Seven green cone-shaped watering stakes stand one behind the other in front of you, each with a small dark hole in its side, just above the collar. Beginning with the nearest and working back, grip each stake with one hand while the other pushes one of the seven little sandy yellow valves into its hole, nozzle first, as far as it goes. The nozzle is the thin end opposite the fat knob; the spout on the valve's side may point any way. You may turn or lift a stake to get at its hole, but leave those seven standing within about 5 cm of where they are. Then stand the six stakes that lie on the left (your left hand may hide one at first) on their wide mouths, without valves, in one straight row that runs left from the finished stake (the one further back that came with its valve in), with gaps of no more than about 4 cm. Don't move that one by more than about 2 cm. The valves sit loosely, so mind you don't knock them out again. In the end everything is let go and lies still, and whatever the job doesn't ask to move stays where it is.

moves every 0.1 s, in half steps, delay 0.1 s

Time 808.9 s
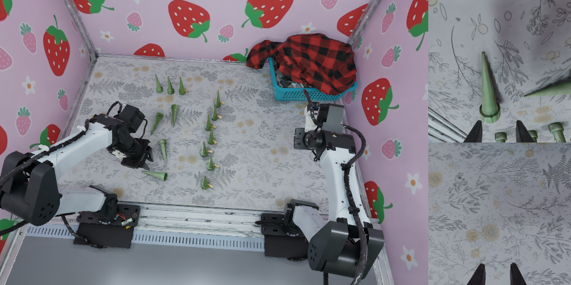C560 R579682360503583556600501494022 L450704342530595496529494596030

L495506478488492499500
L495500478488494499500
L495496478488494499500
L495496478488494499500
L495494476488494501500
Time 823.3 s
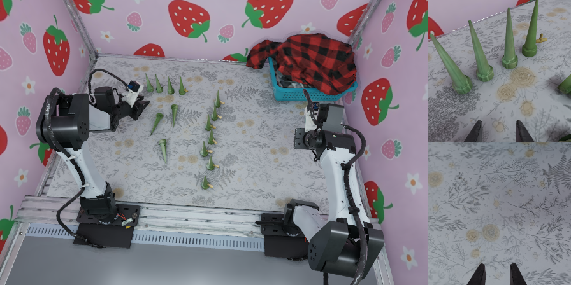C560 R579682360503583556600501494022 L435705413555543572575513435030

L531432452527544546500
L533436450525544547500
L533436452525544545500
L535436456525546545500
L534434462527544544500
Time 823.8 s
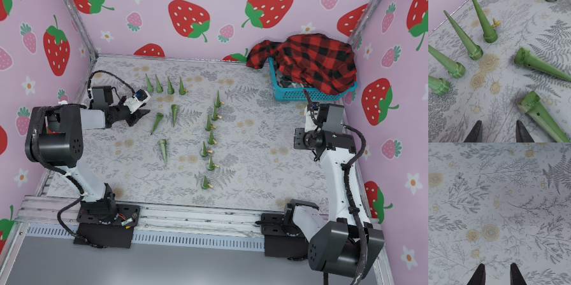C560 R579682360503583556600501494022 L439703400559558557550529418030

L530432468529544546500
L526430472531542546500
L523432477531540546500
L521436477529540546500
L521438479529540546500
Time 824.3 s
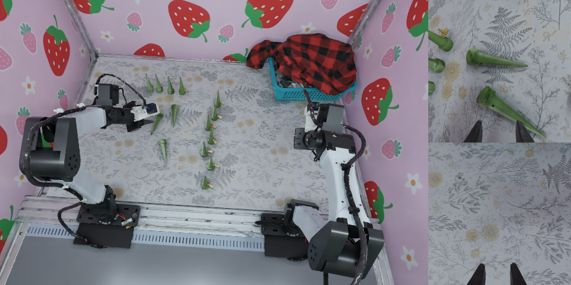C560 R579682360503583556600501494022 L444702388556572541517539409030

L519440481529540546500
L519442481529538546500
L517444483529538544500
L517444485529536544500
L515444489529536542500
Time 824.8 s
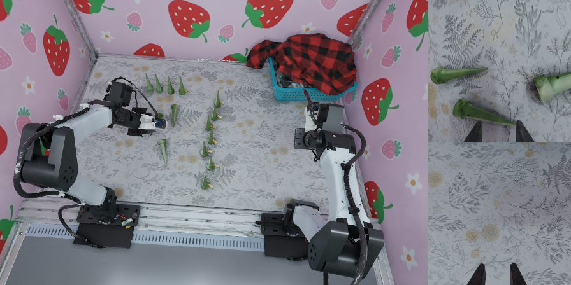C560 R579682360503583556600501494022 L448701379546584529484540410030

L515444491529536542500
L516446493528536540500
L516448493528536540500
L516450495528536540500
L516452495528534538500
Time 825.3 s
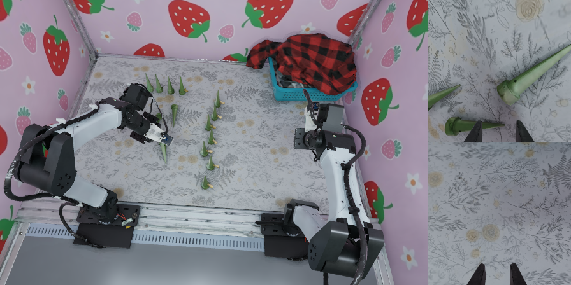C560 R579682360503583556600501494022 L452702369526595520447531421030

L516454499528534536500
L516458501528534536500
L516462503526534537500
L518468505524534537500
L518476507522534537500
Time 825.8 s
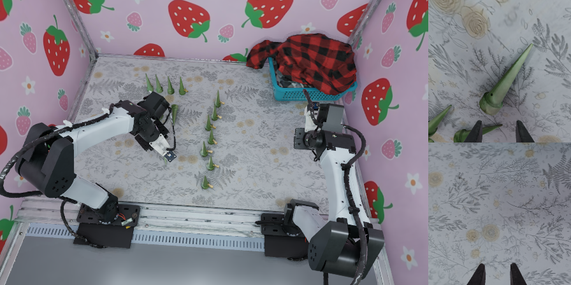C560 R579682360503583556600501494022 L455702362505598519422516439030

L517482509522534537500
L517484515522528531500
L517484521523524523500
L518480525523518515500
L518478527521514509500
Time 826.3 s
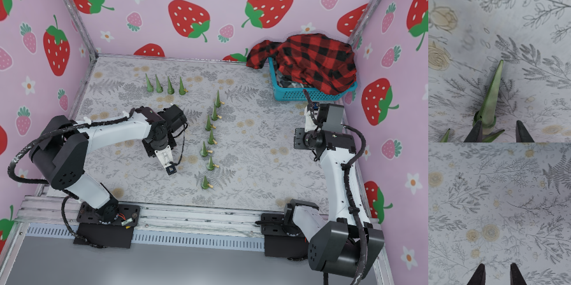C560 R579682360503583556600501494022 L456706359486597521410497456030

L518480527520510503500
L520484527518508501500
L520486527518508497500
L520490525516506497500
L519486523516504495500
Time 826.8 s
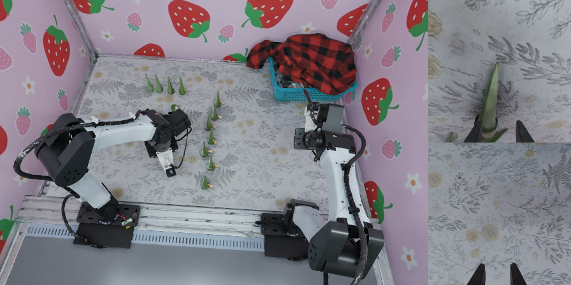C560 R579682360503583556600501494022 L456708359482596523409493460030

L519482523516504495500
L519478523516504493500
L519476521516502493500
L519476521516502493500
L519476521516502493500
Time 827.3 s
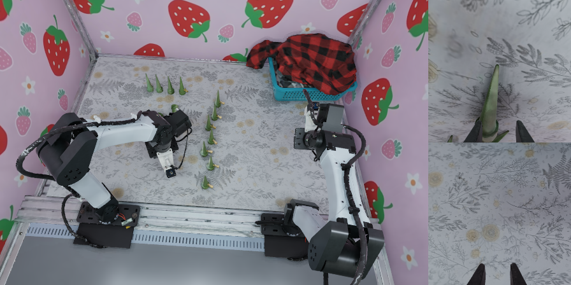C560 R579682360503583556600501494022 L456709360482595524408492461030

L517478519514502493500
L513480515512500493500
L511480513508500494500
L509484510506500496500
L506490506
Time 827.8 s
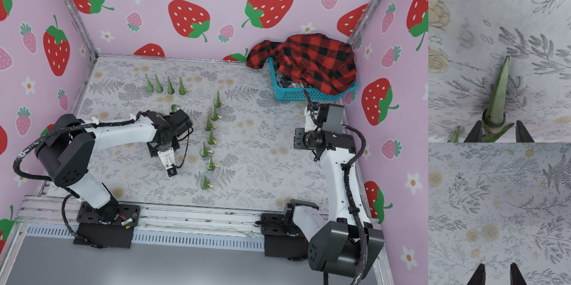C560 R579682360503583556600501494022 L458707361484594529408496461030

L506494504
L504494504
L502496502
hold
hold
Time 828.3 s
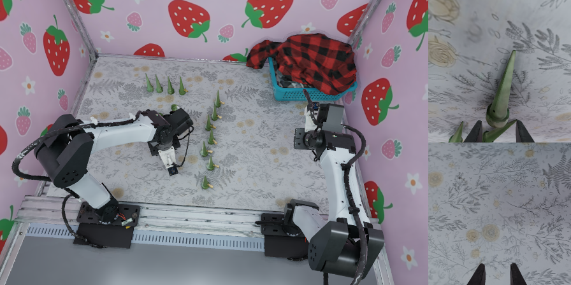C560 R579682360503583556600501494022 L458706362485594530408497462030

hold
L498506498
L498510498
L496520498500498498500
L494532496
L490546493498498498500
L487554489498498498500
L491554490
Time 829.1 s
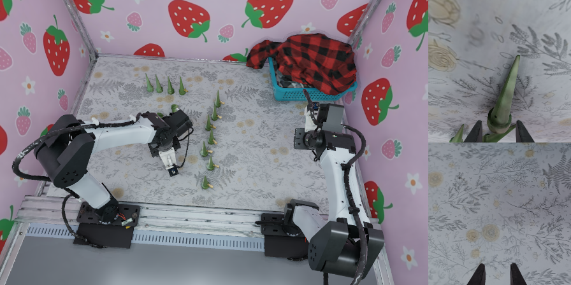C560 R579682360503583556600501494022 L459709362486594532408499462030

L494552494498498496500
L496546496
L494546494
L494540492494498502500
L491534490492498502500
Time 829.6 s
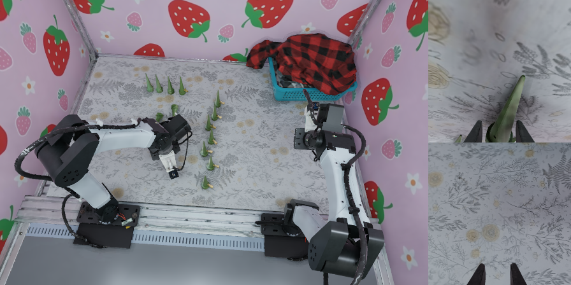C560 R579682360503583556600501494022 L459714362488593534408503461030

L489528489492498502500
L489526489492498502500
L487526487492498502500
L487526487492498502500
L489524489492498504470
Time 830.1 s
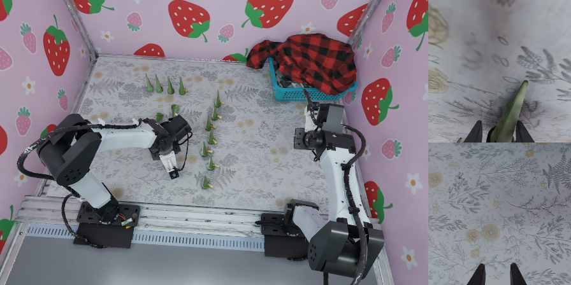C560 R579682360503583556600501494022 L458715362488594533408502461030

L494518492494500502470
L498498496498500500488
L498488496498500500488
L498460496498498500488
L498434496
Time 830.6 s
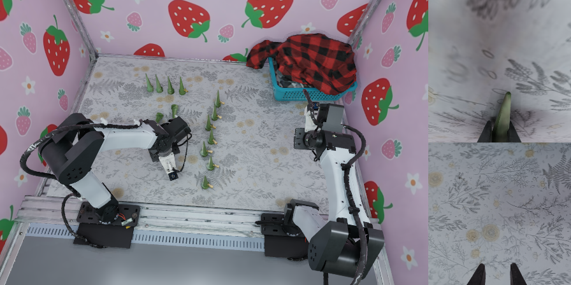C560 R579682360503583556600501494022 L458716361487594531408500461014

L498400508496494492490
L497376520495490486490
L489386525493486484490
L481410519489488487490
L482448501490496495490
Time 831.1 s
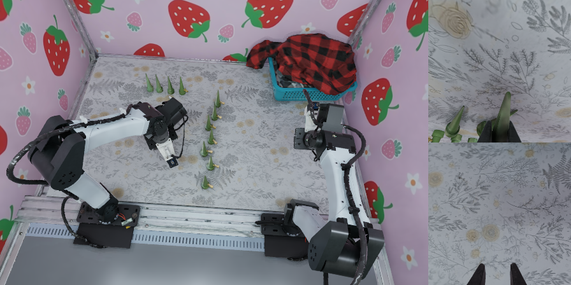C560 R579682360503583556600501494022 L457699367491596528412506453014

L490468493492500498490
L499476490496504498490
L504476496
L506474500502504498490
L508474502504506498490
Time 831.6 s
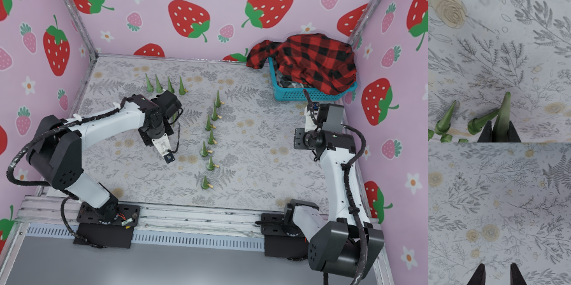C560 R579682360503583556600501494022 L454698366491597523413503451014

L506478504504504498490
L502484500
L502490500
L502496500
hold
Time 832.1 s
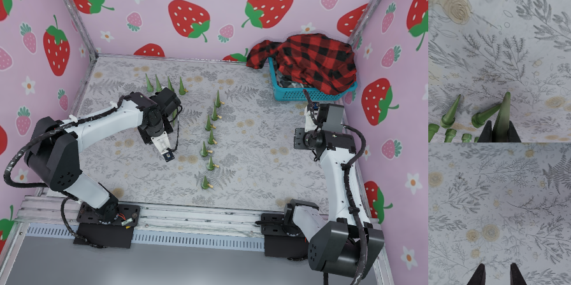C560 R579682360503583556600501494022 L455695366492597524412505452014

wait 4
L497490514500498498490
L494478526
L489466549495490488490
L482466565487482485490
L483486547485484489490
